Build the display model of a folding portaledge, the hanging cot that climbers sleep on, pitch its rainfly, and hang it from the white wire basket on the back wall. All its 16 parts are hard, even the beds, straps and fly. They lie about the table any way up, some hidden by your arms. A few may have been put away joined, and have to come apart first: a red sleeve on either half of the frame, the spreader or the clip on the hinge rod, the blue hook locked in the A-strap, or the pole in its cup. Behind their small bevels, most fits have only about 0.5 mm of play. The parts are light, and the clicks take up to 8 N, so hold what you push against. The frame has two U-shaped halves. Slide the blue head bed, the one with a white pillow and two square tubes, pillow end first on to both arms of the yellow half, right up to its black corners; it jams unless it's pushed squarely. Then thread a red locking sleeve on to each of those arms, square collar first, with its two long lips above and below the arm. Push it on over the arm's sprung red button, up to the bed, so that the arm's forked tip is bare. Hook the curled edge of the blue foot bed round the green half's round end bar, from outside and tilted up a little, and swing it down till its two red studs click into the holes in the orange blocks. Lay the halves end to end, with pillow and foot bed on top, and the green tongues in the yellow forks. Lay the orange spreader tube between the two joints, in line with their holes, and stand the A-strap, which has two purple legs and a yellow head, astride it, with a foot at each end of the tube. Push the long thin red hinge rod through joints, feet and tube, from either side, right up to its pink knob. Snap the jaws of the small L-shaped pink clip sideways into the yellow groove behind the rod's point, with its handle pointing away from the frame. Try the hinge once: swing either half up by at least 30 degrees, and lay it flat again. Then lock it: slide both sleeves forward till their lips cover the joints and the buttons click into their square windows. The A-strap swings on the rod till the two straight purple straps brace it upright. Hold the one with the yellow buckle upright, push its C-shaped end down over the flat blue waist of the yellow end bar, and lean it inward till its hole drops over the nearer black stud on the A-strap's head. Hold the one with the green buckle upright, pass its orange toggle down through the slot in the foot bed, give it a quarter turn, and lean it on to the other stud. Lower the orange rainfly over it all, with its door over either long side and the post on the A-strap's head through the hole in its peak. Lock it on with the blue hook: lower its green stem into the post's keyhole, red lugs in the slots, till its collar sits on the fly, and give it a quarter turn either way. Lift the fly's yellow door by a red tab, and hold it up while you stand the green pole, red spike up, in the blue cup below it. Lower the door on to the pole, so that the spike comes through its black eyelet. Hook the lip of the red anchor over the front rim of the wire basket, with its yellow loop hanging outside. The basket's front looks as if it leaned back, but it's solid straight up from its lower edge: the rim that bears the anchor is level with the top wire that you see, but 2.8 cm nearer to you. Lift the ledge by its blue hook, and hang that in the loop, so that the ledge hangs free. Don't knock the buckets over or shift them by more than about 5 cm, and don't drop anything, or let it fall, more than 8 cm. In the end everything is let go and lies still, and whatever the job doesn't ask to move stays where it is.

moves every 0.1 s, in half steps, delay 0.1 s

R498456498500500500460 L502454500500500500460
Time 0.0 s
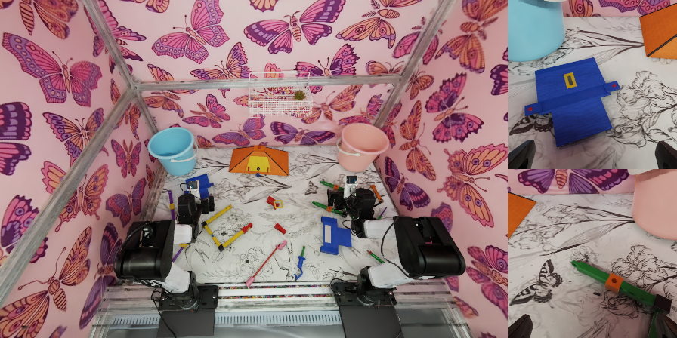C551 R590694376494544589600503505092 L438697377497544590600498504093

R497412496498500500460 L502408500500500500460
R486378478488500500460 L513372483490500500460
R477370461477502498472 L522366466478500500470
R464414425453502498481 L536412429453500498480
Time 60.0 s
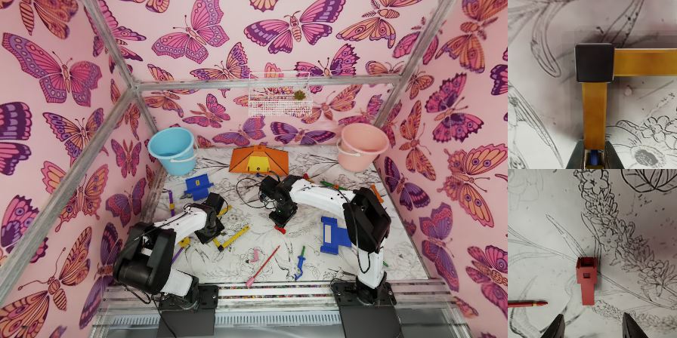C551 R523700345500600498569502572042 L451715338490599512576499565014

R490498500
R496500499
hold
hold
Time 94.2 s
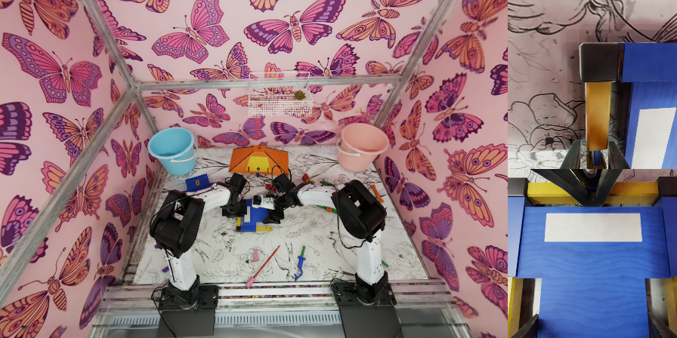C551 R506712359440580499500502600076 L481715361513598516599486503020

R502500498498500500516
R502500498498500500512
hold
hold
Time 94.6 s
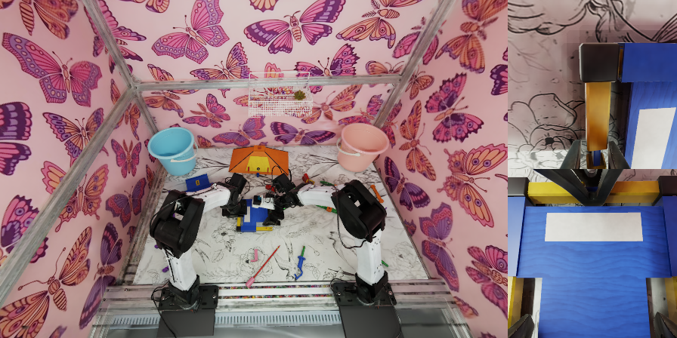C551 R506712359440580499500502600090 L481715361513598516599486503020

hold
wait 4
R512482500
R525466502
R535454526500510502500
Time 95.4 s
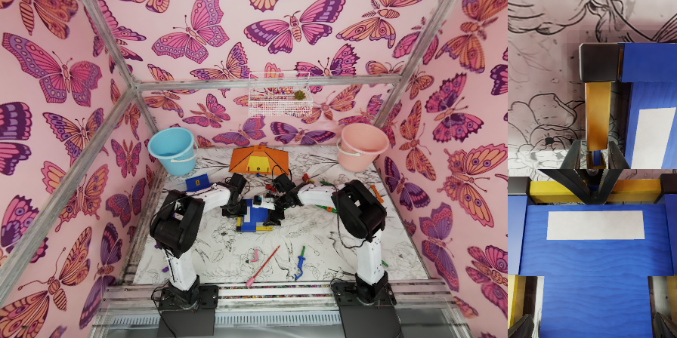C551 R507712359440580497501504600090 L481715361513598516599486503020

R538444552503518504500
R526448552505518503500
R516454568507522503500
R510458579507528503500
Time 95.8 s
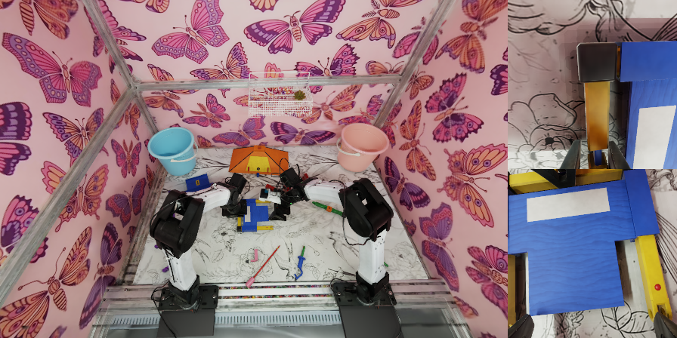C551 R514709365440580501510506599090 L481715361513598516599486503020

R509462582507528503500
R517472593506534499500
R520488590502534498500
R521498584499534496500
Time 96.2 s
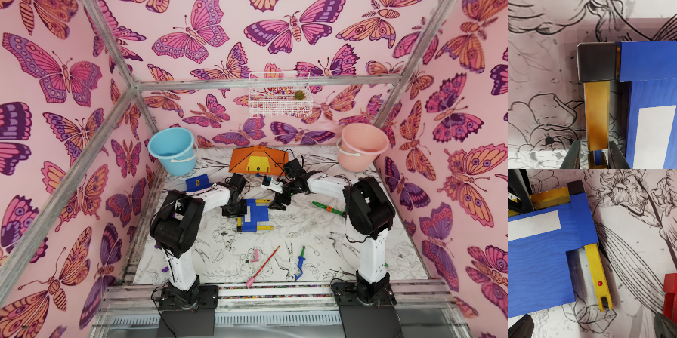C551 R515703376438578510522505597090 L481715361513598516599486503020

R515502558499524494500
R513500550501522494500
R508496547503520495500
R509496549503518495500
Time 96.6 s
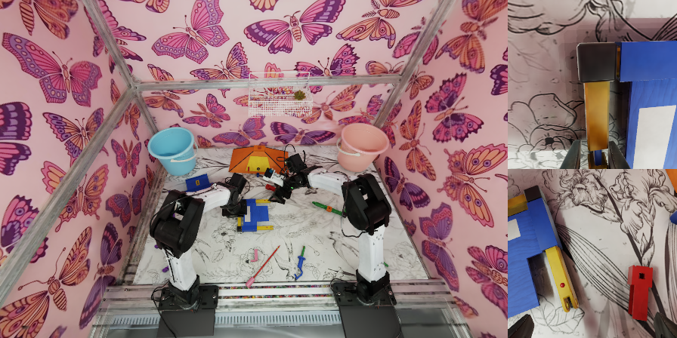C551 R518702383440579516534507594090 L481715361513598516599486503020

R511498549503518495500
R510498545505516495500
R509500539505514495500
R509498537505512495500
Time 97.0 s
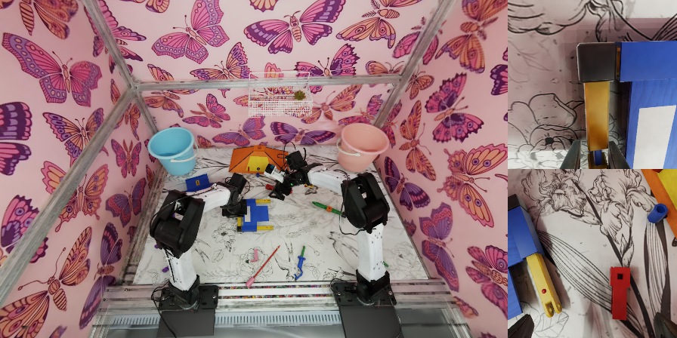C551 R519702388442579519540507591090 L481715361513598516599486503020

R507498539505512495500
R507498539505512495500
R506498533505510495500
R505500526503508495500
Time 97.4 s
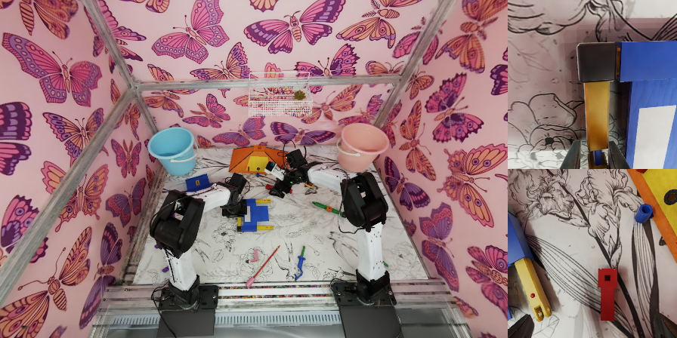C551 R520702391443579522544507590090 L481715361513598516599486503020

R504500522504506497500
R504500520506506497500
R504500520506504497500
R502500520506504497500
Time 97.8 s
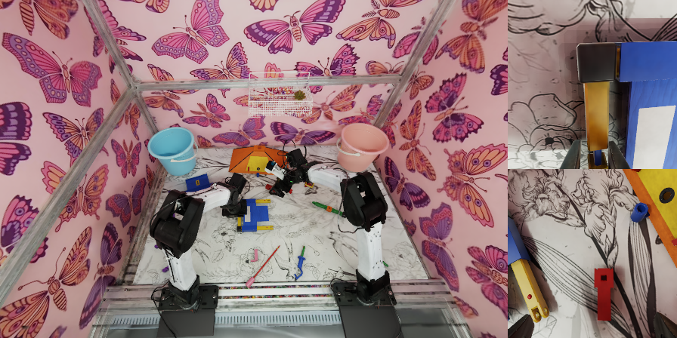C551 R520702391443579522545508589090 L481715361513598516599486503020

R501498518506502497500
R500498514506502497500
R501496508
R501498506
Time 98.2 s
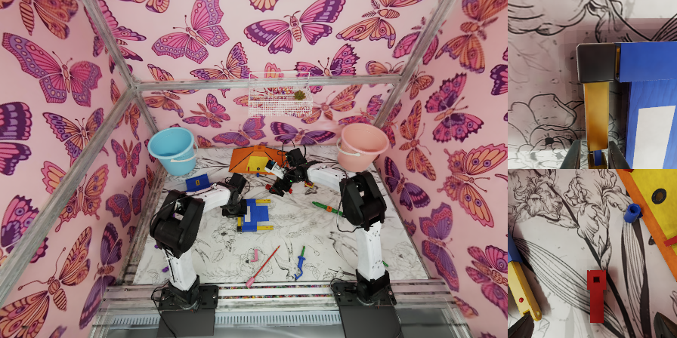C551 R520702393445580524546506588090 L481715361513598516599486503020

R499496504
R496496503
R496496503
hold
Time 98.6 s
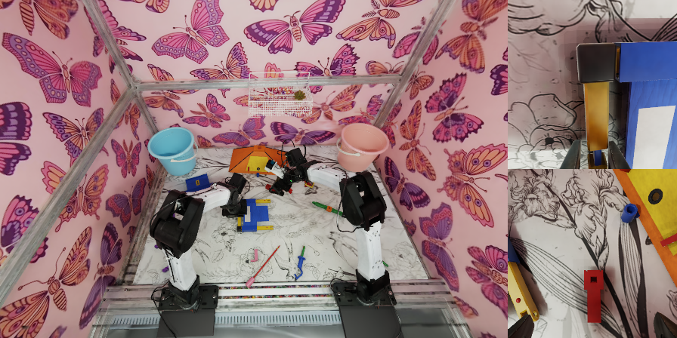C551 R520702394445580525547505588090 L481715361513598516599486503020

hold
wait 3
R486514502500500500460
R475526507500498500460
R470536512500500500471
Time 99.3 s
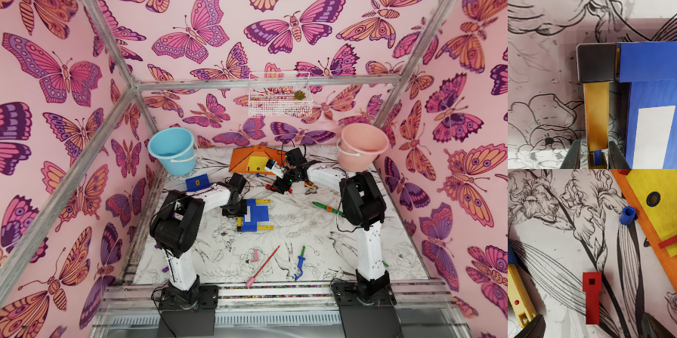C551 R520702395445580525547504588061 L481715361513598516599486503020

R469540508500500500492
R472530503500500500495
R474520505
R479512508
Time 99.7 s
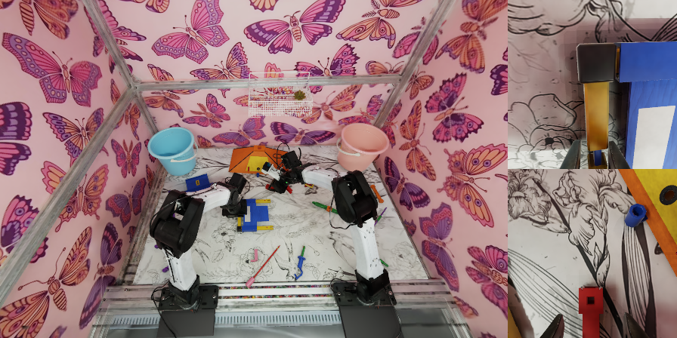C551 R517709396446580525546504588043 L481715361513598516599486503020

R481512507
R486510500
R486514499
R483514497
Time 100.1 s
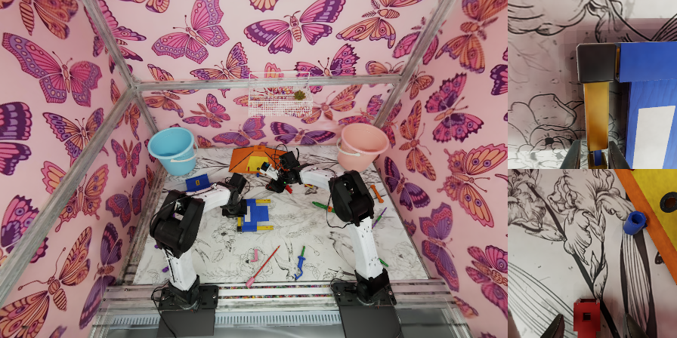C551 R515710398445580526547504588043 L481715361513598516599486503020

R482516499
R484516499
R487512496
R491506496
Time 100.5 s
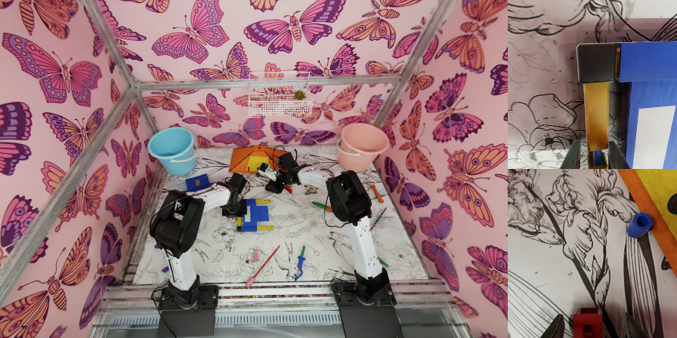C551 R514712398445580526547504588043 L481715361513598516599486503020

R493502495
R493502495
R493502495
R493502495
R495502497
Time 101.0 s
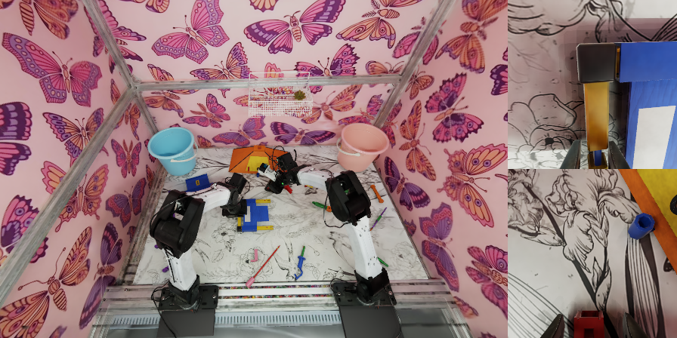C551 R513712398445580526547504588043 L481715361513598516599486503020

hold
hold
hold
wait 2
R500500500500500500472
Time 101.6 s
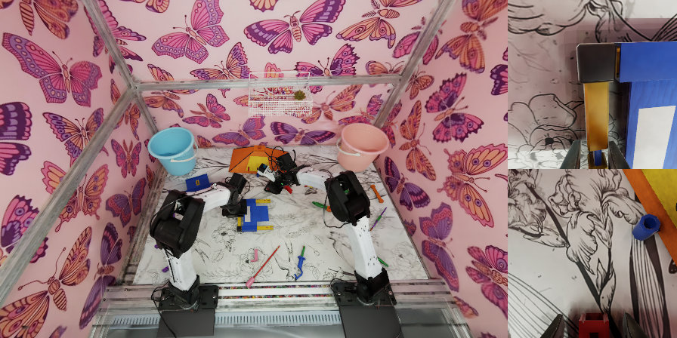C551 R512713398445580525547504588043 L481715361513598516599486503020

R500500500500500500472
R500500500500500500485
hold
hold
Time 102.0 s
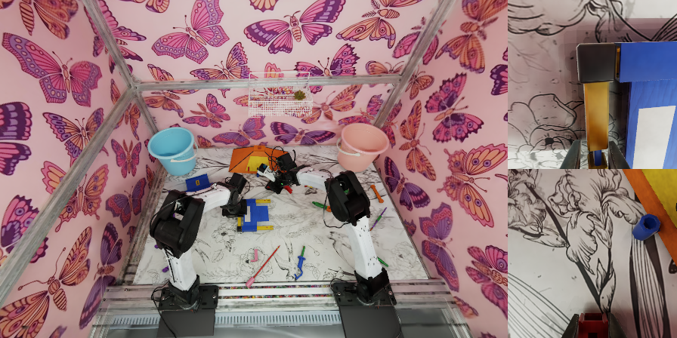C551 R512713398445580525547504588020 L481715361513598516599486503020

hold
R500500500500500500506
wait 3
R502476502
R505454503 L500500502
R512436490500494500500
R520424474500486500500
R531422444500470500500 L496474501
R533414425502456502500 L494448501502500502500
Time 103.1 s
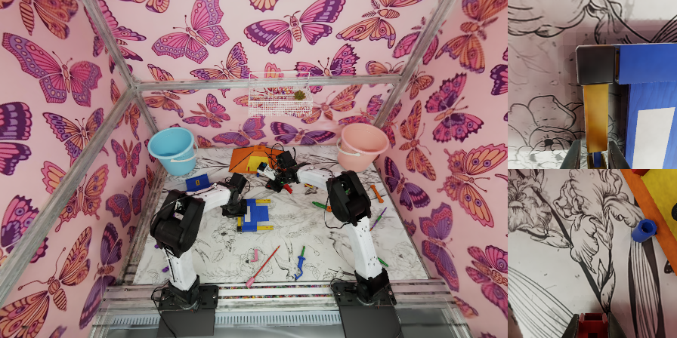C551 R513709397446581523544504589019 L481715361513598516599486503020

R539440414503450504500 L485448531513498506500
R538472408500448502500 L476454559526498512500
R530494419498456502500 L474468559529500513500
R523514425498458502500 L469480566531500515500
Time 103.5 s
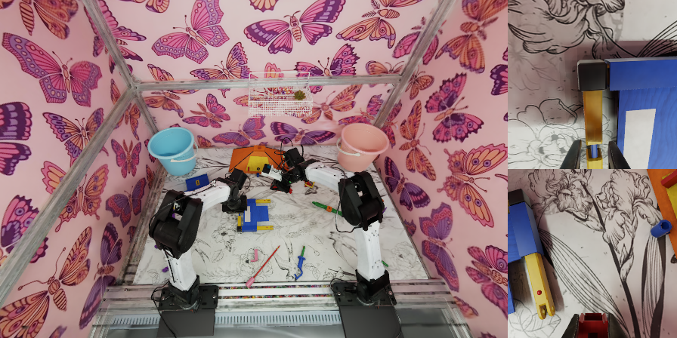C551 R517702388442580514526502597019 L480710365511597520599488503020

R519514434501462504500 L472486570531500515500
R518514440501466506500 L474490572531500515500
R515506449501470508500 L475494567529500513500
R511496461503478508500 L481496554524500510500
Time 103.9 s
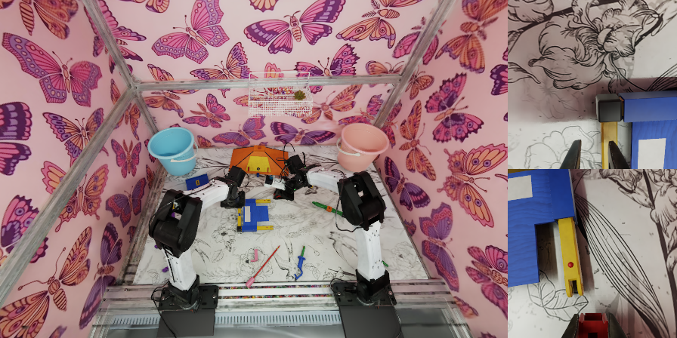C551 R520709380442582503510503599019 L477709372505595530600494502020

R503494471503484508500 L485494539518500507500
R496492478501488508500 L488494526513498506500
R493492483501492508500 L489496518509498504500
R491496483499492508500 L490496514507498505500
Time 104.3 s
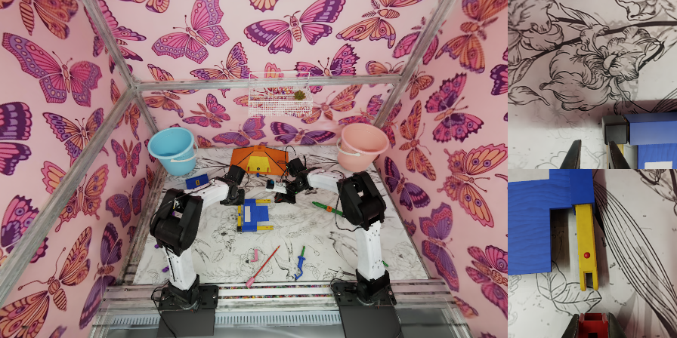C551 R521711378442581501504502600019 L476709376503593536600496502020

R491502481497494507500 L492498512507500503500
R492508477495494505500 L492498512507500503500
R491512475495494505500 L494498509
R493514473492494503500 L493500505
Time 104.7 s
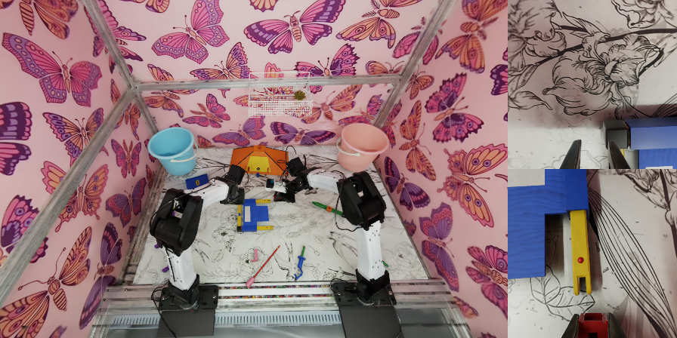C551 R520711379440580503504499600019 L476708378502592538600497502020

R495514470492494503500 L494502501
R497512472491494504500 L497504496
R497510472491494504500 L499504494
R497508472491494504500 L499504494
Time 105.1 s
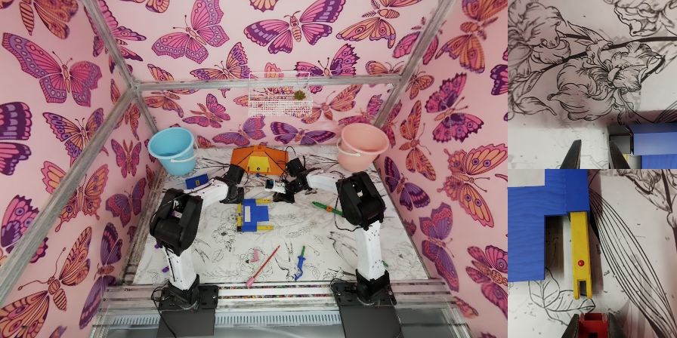C551 R519711379440580503503499600019 L475708379501592540600498502020

R499508474492494503500 L499502494
R500508476492496501500
R499504482494496501500
R498500490
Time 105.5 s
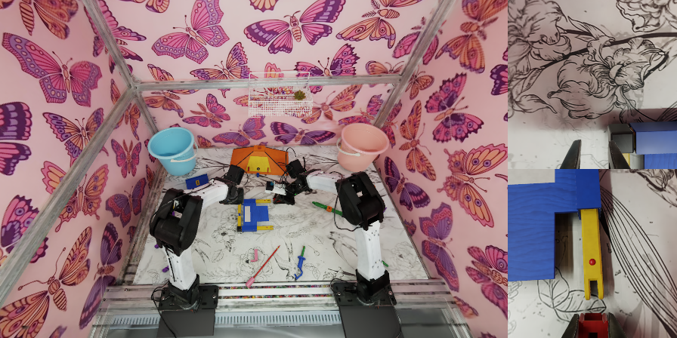C551 R519712377439579500502501600019 L475709378501592539600498502020

R501500492
R501500496
hold
hold
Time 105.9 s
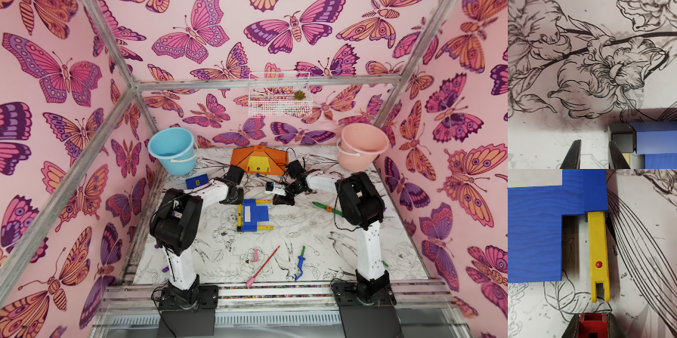C551 R519712376439579499501502600019 L475709378501592539600498502020

hold
hold
R499498504502498500500 L504508499500498500486
R495498507 L506516499500496500486
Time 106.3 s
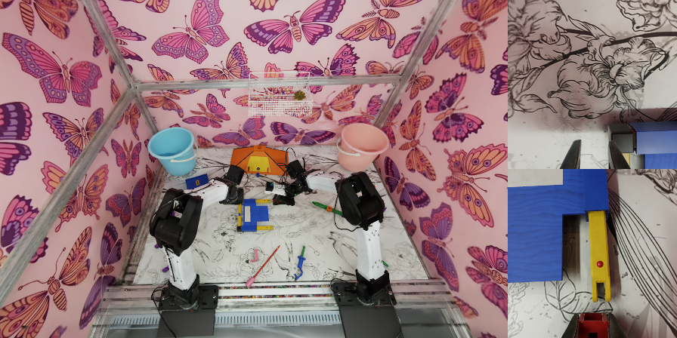C551 R519712376439579498501502600019 L475709378501592539600498502016

R496498509502496500500 L508518499500496500495
R492498512 L506520501
R490498514502496500500 L505524503
R490498514 L505530503500494500500
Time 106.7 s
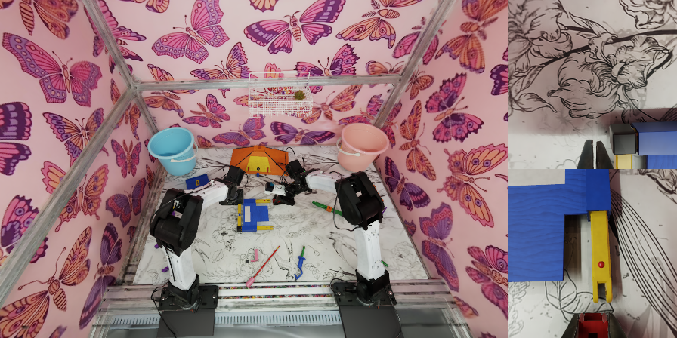C551 R519713376439579497499503600019 L475710378501592539600498502002

R492500514502496500500 L505528503500494500500
R494498511 L509524503500494500500
R496498511 L513518504
R496498509 L513514504
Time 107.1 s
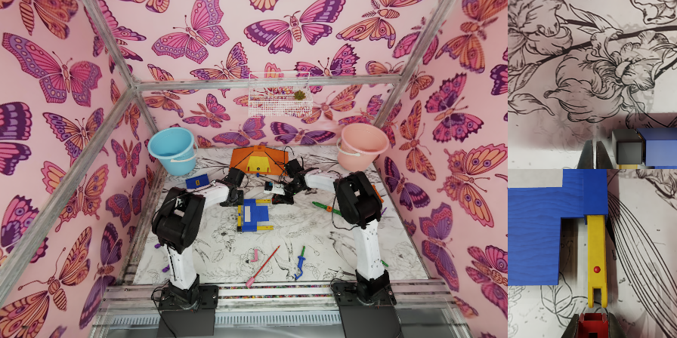C551 R518713376439579497498502600020 L474713378500592539600498504002

R496498509 L511512502
R496498509 L507510503
R497498509 L505510503
R499498506 L505510503
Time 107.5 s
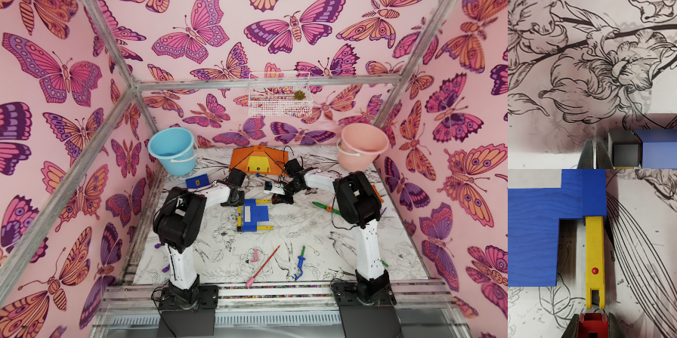C551 R518713377439579497497502600020 L475713378500592539600498504002

L505510503
L504508501
L504504501
hold
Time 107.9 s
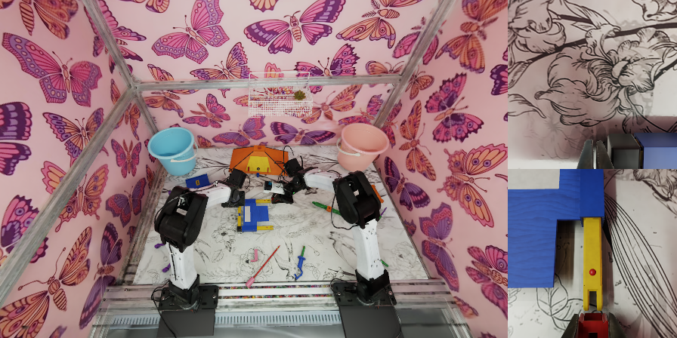C551 R517712377439579497497502600020 L476715378500592539600498505002

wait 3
R496500501
R492500499
R492502499
R493502497
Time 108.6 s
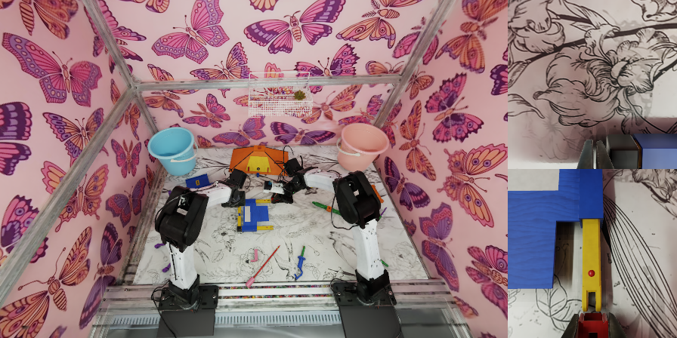C551 R517712377439579497497501600020 L476715378499592539600498506002

R496502499
hold
hold
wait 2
R498500502
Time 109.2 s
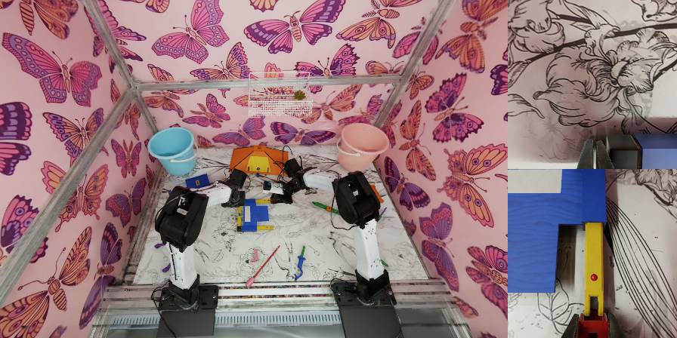C551 R516712377439579497496502600020 L476715378499592539600498506002

hold
hold
hold
hold
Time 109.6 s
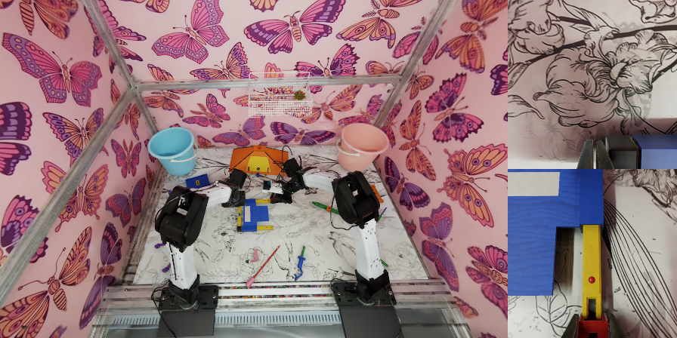C551 R516712377439579497497502600020 L476714378499592539600498506002

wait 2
R498502500
R496502499
R494502499
R494504499
R496504499
R498504500
hold
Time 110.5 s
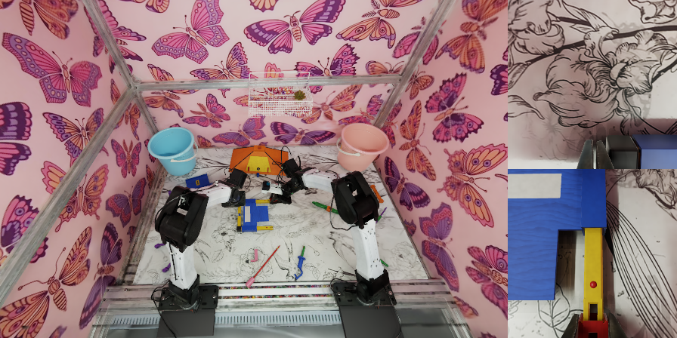C551 R515713377439579496497502600020 L476714378499592539600498506002

hold
R494500501
R490500500502502500500
R490500500
R494500501
hold
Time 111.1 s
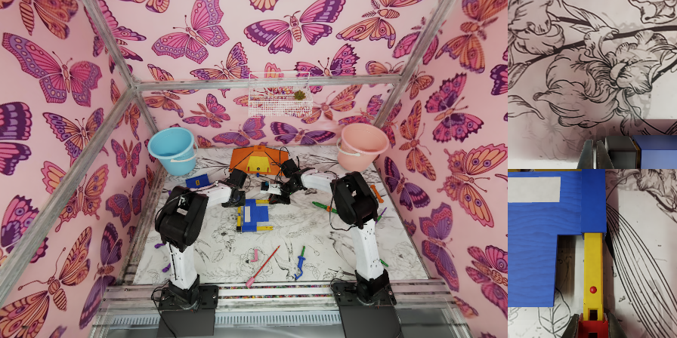C551 R514713377440580497498502600020 L476714378499592539600498506002

hold
hold
R500500502500500500514
R500500500500500500508
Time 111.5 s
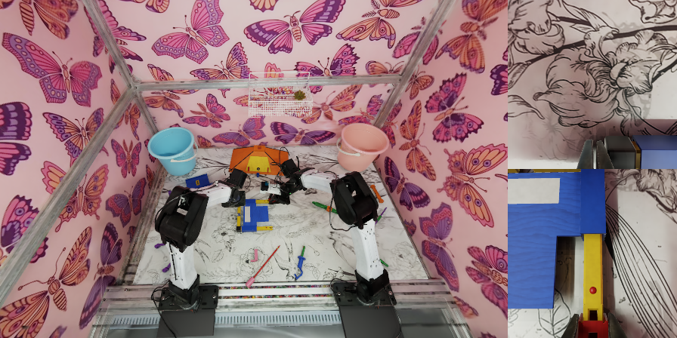C551 R514713377440580497498503600022 L476714378499592539600498506002

hold
hold
R511502502501500504500
R521502504499502508500
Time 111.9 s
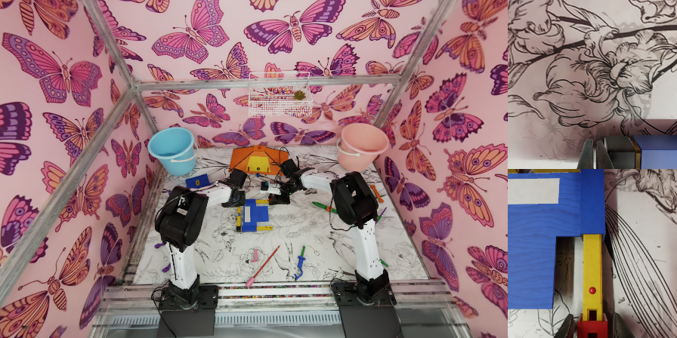C551 R514713377440580497498502600028 L476714378499592539600498506002

R531502503500502512500
R532500498499500514500
R532494498500500514500
R530494499501500508500
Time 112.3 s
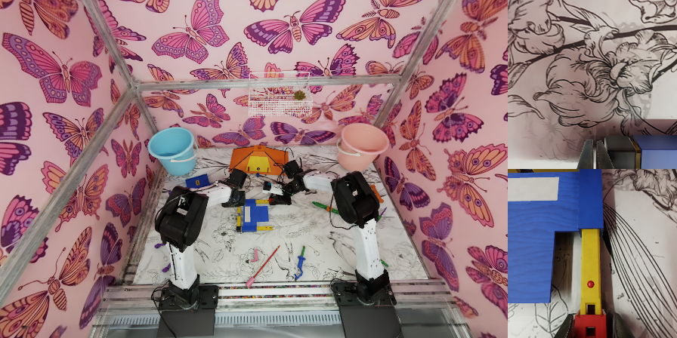C551 R515713377435576497498502600028 L476714378499592539600498506002

R532494498501500506500
R532496496501500506500
R535496494501500506500
R535496494501500506500
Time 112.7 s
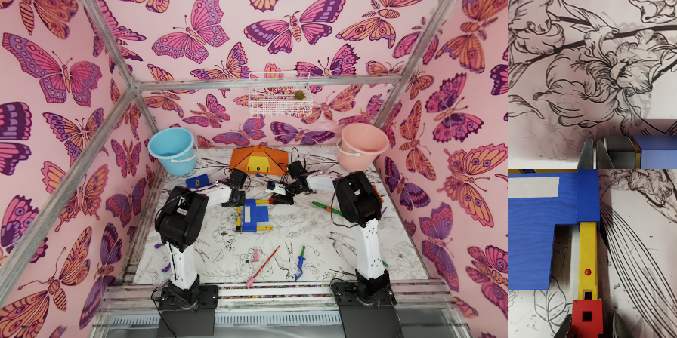C551 R518713378430572497498502600028 L476714378499592539600498506002

R530496495
R523496494
R519496495
R519496493
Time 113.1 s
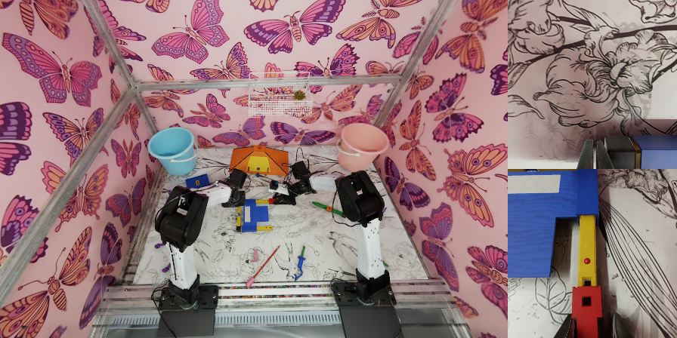C551 R520713378428570497498502600028 L476714378499592539600498506002

R519496493
R519496493
R517496495
R511496496
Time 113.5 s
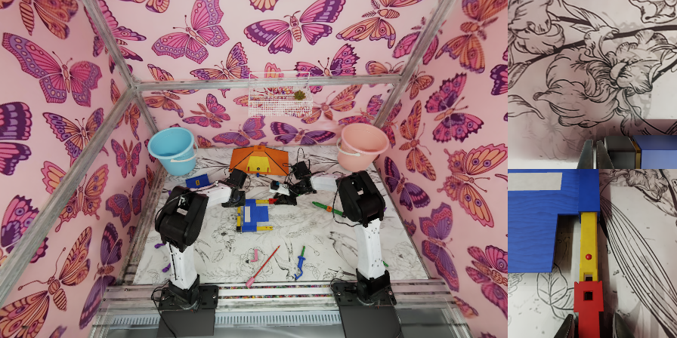C551 R521713377428570498498502600028 L476714378499592539600498506002

R504496497
R500496498
R498496498
R498496500
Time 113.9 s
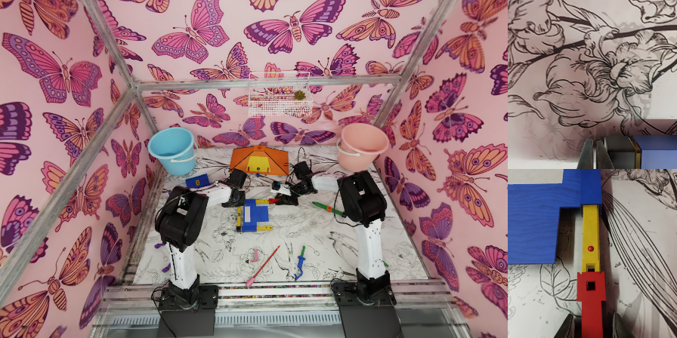C551 R522713377429571497498502600028 L476714378499592539600498506002

R498496500
R496496501
R496496501
R496496501
R496496503
R498496502
R498496502
R498496502
R498496502
R498498502
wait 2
R494496499500500500489
R489496496500500500489
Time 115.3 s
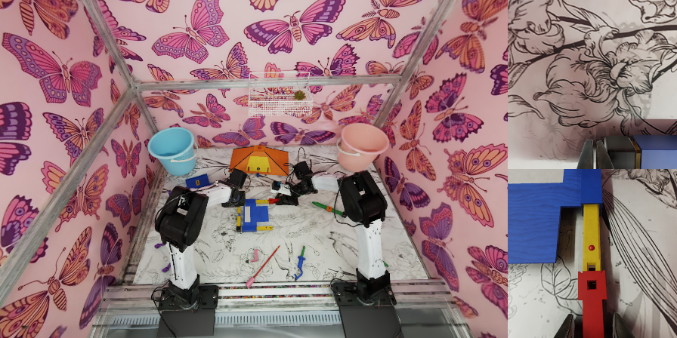C551 R522713377430571497498502600025 L476714378499592539600498506002

R489496498500500500494 L498500502
R493498497 L498500502
R485500497 L496500503
R477500498 L496500501
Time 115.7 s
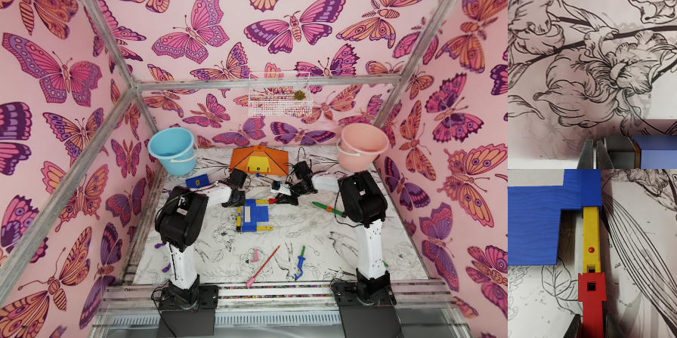C551 R522713377429571498499502600017 L476714378499592539600498506002

R469500499
R464500502
R460500505 L508500497499504496500
R457500508 L517502495499508492500
